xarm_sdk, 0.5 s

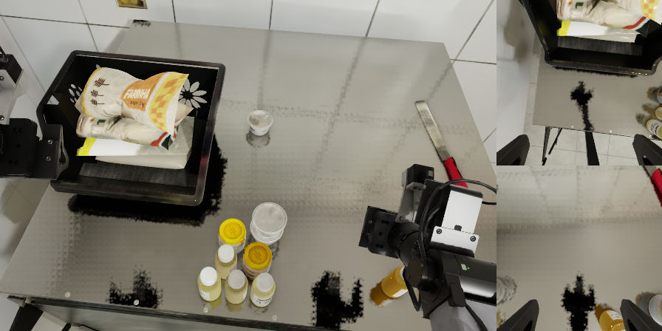R 244 -285 157, 64 -15 -76, -24 -97 0, 75. L 269 277 308, 44 1 -90, 0 -100 -1, 92. Camera -18 -3 702, 58 -5 -81, -2 -100 5
right.set_servo_cartesian([244.4, -285.3, 156.9, 180.0, -40.9, -13.6])
right.set_gripper_position(690)
left.set_servo_cartesian([268.8, 276.6, 308.0, -179.1, -25.8, -0.2])
left.set_gripper_position(850)

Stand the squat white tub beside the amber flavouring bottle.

right.set_servo_cartesian([372.6, -215.7, 154.7, 179.3, -42.3, -5.3])
right.set_gripper_position(738)
left.set_servo_cartesian([268.7, 276.5, 308.0, -179.1, -25.8, -0.2])
